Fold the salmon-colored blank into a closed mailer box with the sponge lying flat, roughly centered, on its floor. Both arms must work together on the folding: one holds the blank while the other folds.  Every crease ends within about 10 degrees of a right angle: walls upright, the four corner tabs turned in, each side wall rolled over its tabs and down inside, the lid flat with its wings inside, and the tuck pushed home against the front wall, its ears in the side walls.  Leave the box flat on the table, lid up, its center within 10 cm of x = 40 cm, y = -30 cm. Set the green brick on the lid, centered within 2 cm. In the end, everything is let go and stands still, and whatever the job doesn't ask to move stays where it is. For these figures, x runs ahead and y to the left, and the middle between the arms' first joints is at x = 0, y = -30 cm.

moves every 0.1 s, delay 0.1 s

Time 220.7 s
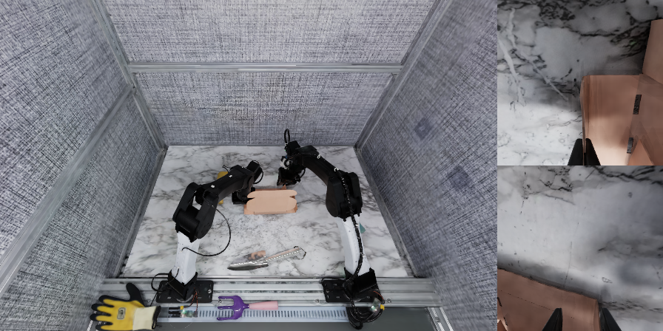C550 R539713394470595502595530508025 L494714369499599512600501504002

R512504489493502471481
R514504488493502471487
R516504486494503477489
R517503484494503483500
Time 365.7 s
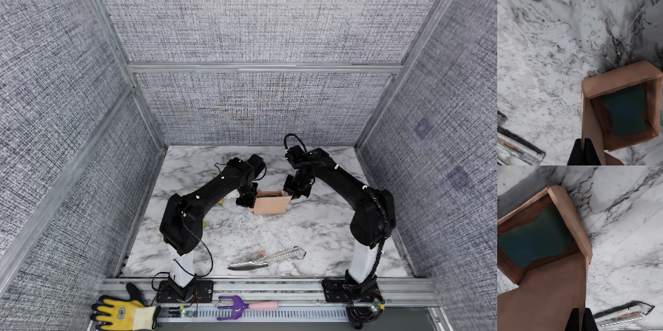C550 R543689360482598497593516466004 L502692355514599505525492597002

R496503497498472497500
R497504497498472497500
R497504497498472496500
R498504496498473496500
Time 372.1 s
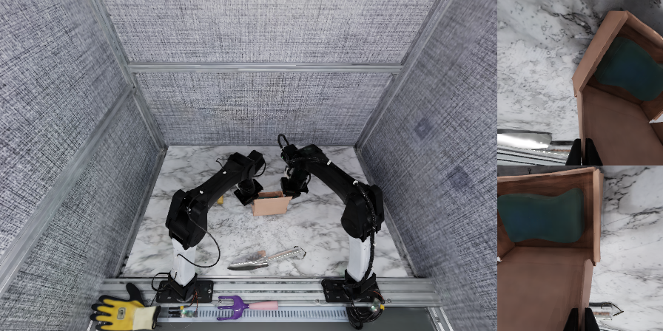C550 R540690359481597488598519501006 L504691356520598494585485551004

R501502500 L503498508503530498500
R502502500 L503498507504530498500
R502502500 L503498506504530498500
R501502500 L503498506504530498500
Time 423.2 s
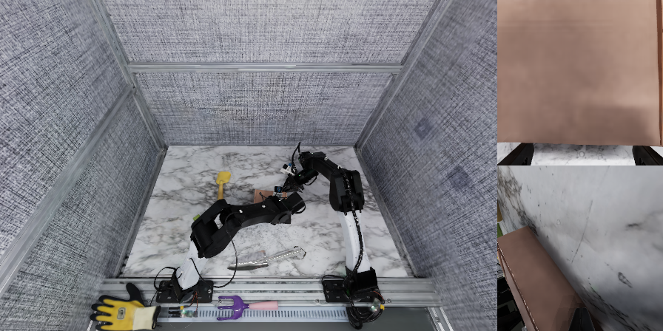C550 R540717386427565478562576518000 L529714355503588547599502490078

R499501498
R499501498
R499501499
hold
hold
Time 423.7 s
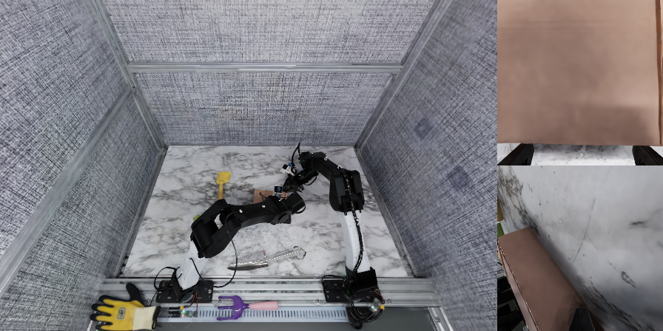C550 R539717385427564478562577518000 L529714355503588547599502490078

hold
R500502500
R500502500
R500502499
R500502499
R500502498
R500502497
R500502496
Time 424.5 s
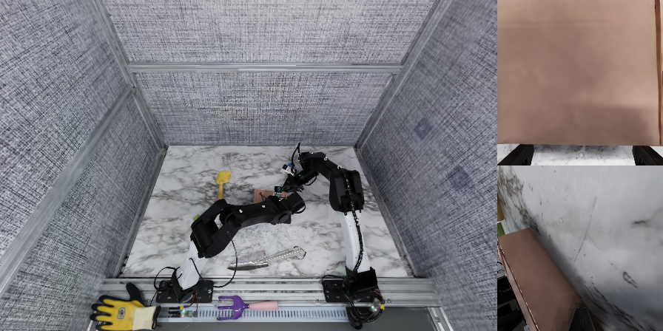C550 R539717385426564478561577517000 L529715355503588547599501490078

R500500496
R501499497
R501498497
R501497497
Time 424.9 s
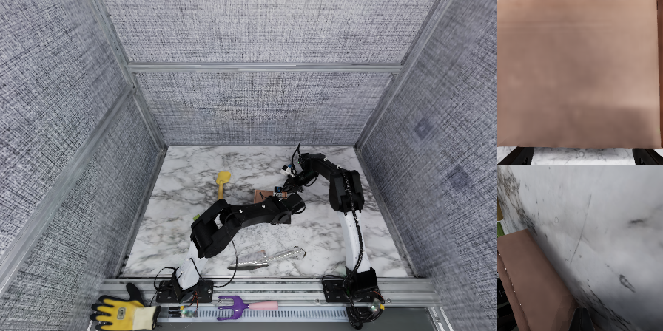C550 R539718385426563478561578517000 L529715355504589546599501490078

R501497497
R501496497
R501496498
R500496500
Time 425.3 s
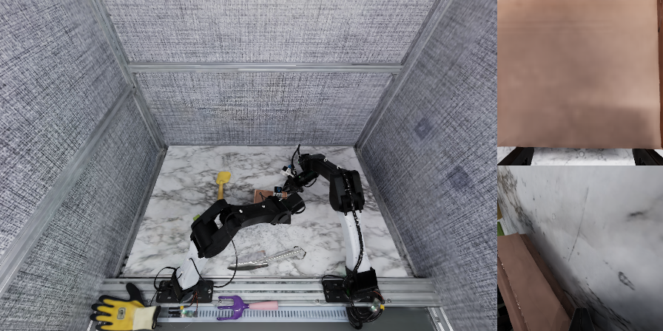C550 R539718384426563477561578517000 L529715355503589546599501490078

R501496501
R501497501
R501498501
hold
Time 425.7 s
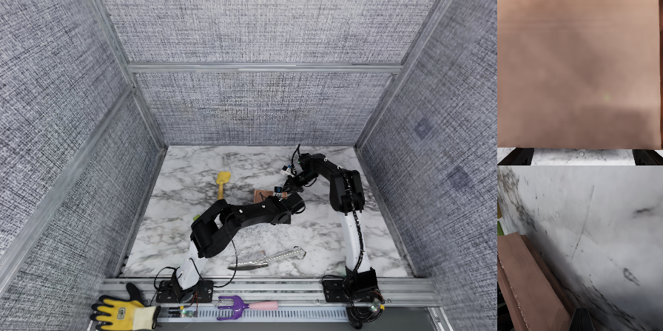C550 R539718384426564477562577517000 L529715355503589546599501490078

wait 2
R500499502
R500498504
R500498505
R500499506
R501502507
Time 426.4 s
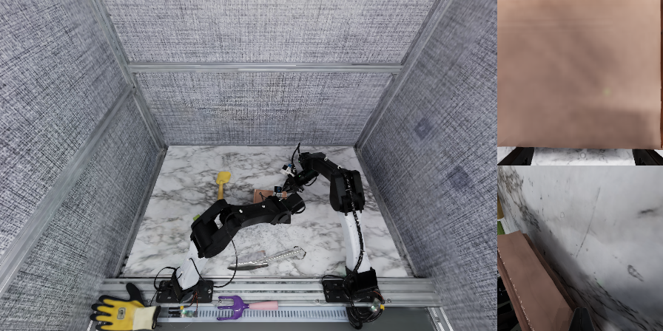C550 R539716384427564477562577517000 L528715356503588547600502490078

R501505508 L502500499
R501508507 L502500498
R501511506 L502501498
R502514504 L502501498
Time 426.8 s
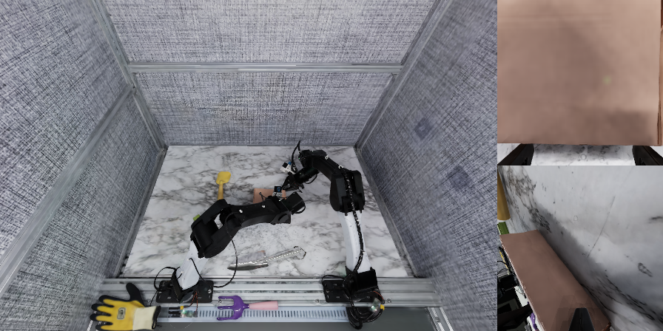C550 R539713385427564478562577518000 L528714356503588548600502490078

R502515504 L502501498
R502515504 L501501498
R502515504 L501501498
R501515504 L501501498
R501513504 L501501498
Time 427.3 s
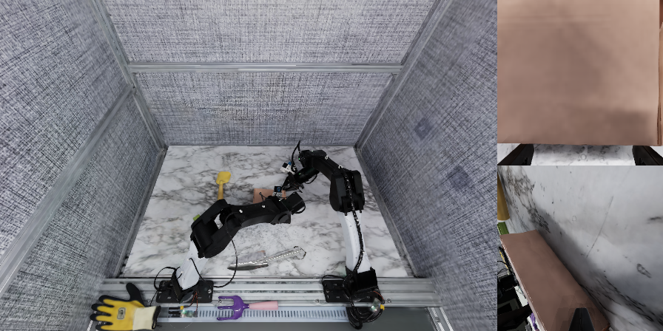C550 R539715385427564477562577517000 L528714356503588548600502490078

R501507504 L501500498
R501501504
R500498504
R500498502
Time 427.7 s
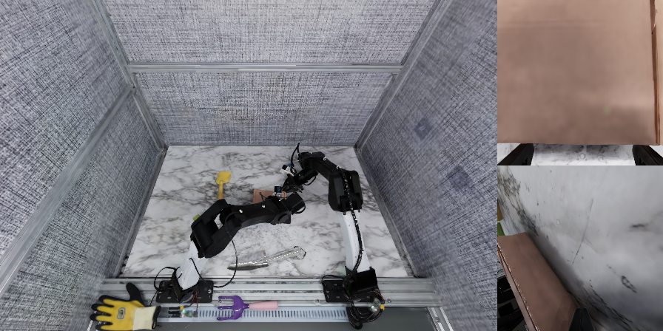C550 R539717386427564477562577517000 L528715356503588547599502490078

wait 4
L500497495
L499495491
L498486491
L496478492
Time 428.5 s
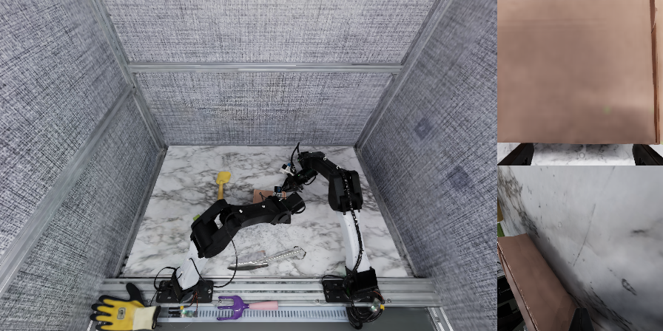C550 R539717386427564477562577518000 L528714355503588547600502490078

L496473495
L498472499
L498477508
L495483514
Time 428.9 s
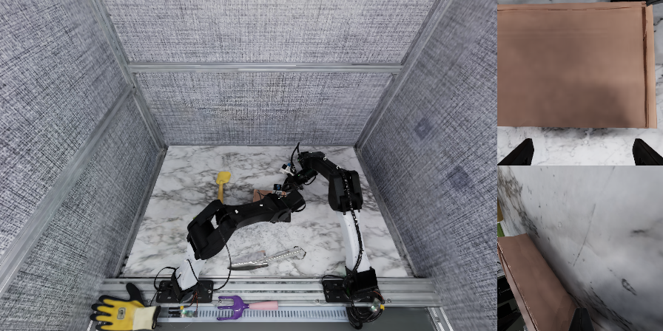C550 R539717386427564477562577518000 L528708355503588547600501490078

L490489525498500500486
L486492536497500501486
L488496533497501501493
L492504530496502503488
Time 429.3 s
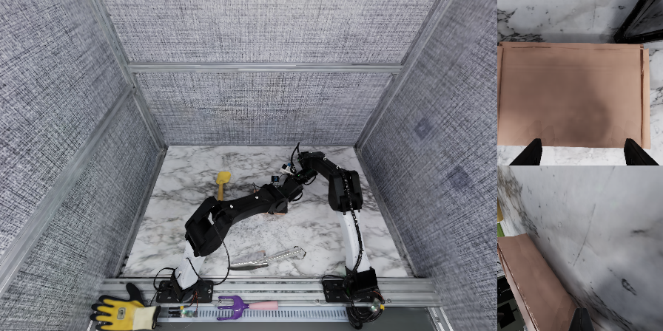C550 R539717386427564477562577518000 L525702366505588548600497494065

L495513522495504505488
L497515520494504505493
L496513514495503504500
L497511513496502503500
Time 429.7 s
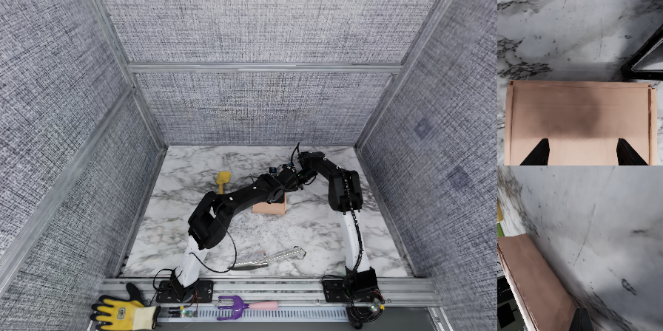C550 R539717386427564477562577518000 L524703373504589545600499493053

L499511510497502503500
L501512510497502503500
L500513510497502503500
L499515508497502503500
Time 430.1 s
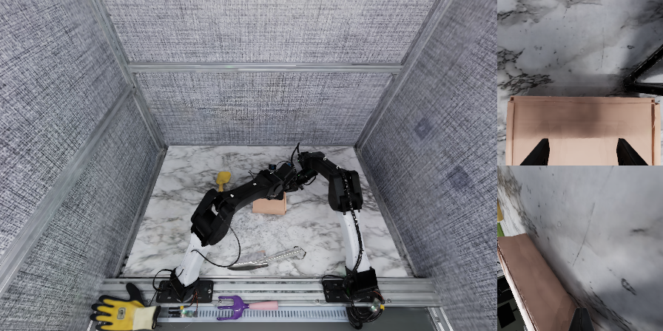C550 R539717386427564477562577518000 L524704376504590544600499492053

L498516506498501502500
L499518504498501502500
L500517504
L500517503
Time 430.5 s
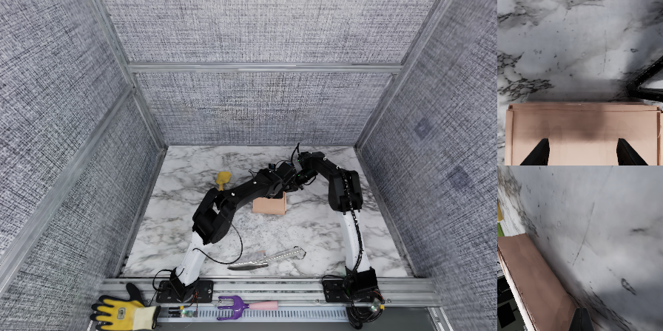C550 R539717386427564477562577518000 L524705377504590543600500492053

L500515503
L500513503
L500513503
L500513503
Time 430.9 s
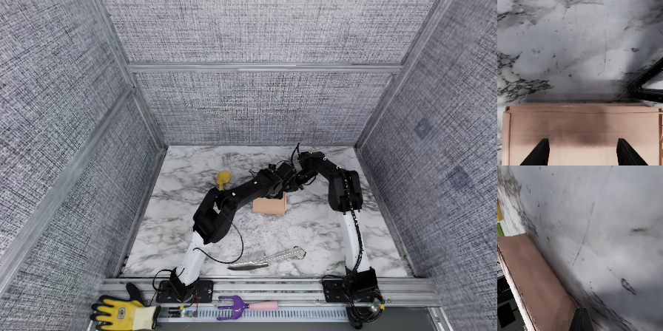C550 R539717386427564477562577518000 L524706378504590543600500491053

L500511502
L500506501
hold
hold
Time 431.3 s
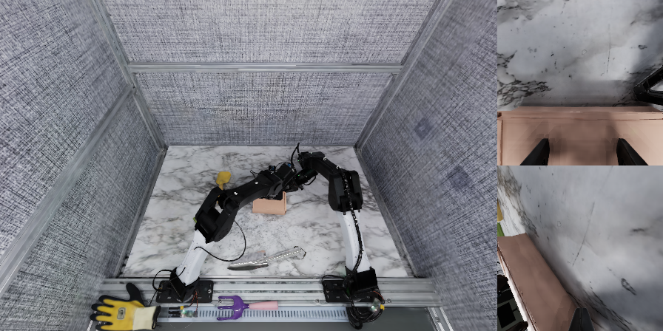C550 R539717386427564477562577518000 L524709378503591542600501491053

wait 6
L499501499
L499503499
L499503499
L500503499
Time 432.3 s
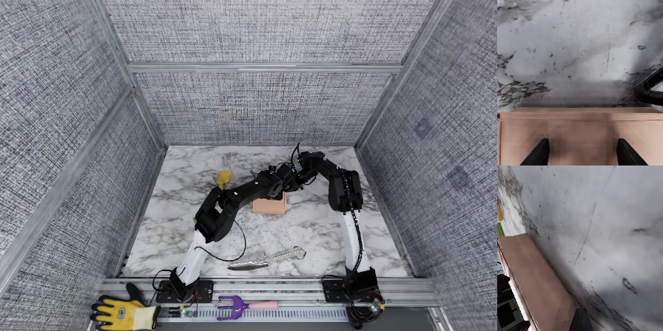C550 R539717386427564477562577518000 L524709378503591542600501491053

L500502498
L499502497
L499502495
L498502493
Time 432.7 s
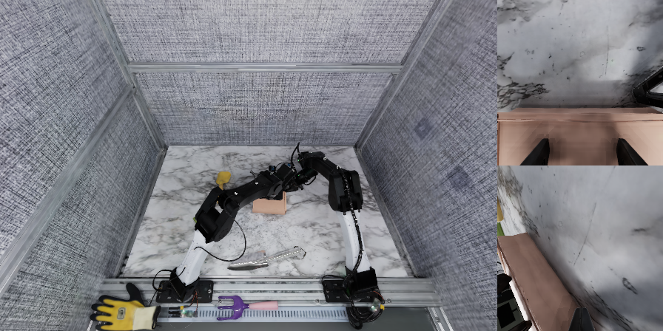C550 R539717386427564477562577518000 L524710379504590543600500491053

L497501492
L497501492
L497501492
L497501492
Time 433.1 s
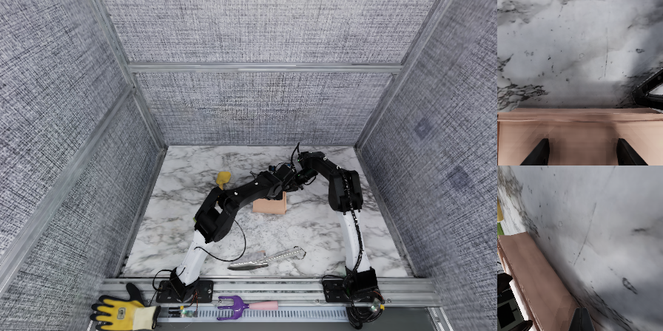C550 R539717386427564477562577518000 L524710379504590544600500491053

L497501492
L497501493
L496501493498500502500
L496501494498500502500
L496501495498500502500
